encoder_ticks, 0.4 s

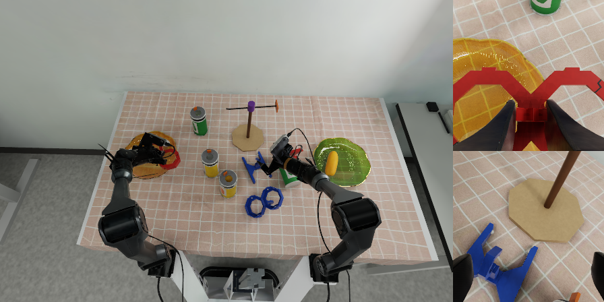R joints 18 101 -50 -64 -19 34, 412 -105 113, 63 48 -61, 72 -66 23, 97. L joints 24 91 -60 -46 42 76, 388 341 150, 56 -25 -79, -41 -91 -1, 22. Camera -91 41 1034, 49 3 -87, 3 -100 -1
2255,3196,1474,1318,1836,2431,97,2316,3082,1371,1523,2523,2915,22

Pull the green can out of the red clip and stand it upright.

2303,3179,1398,1649,2142,2315,98,2397,3181,1385,1394,2397,2997,0
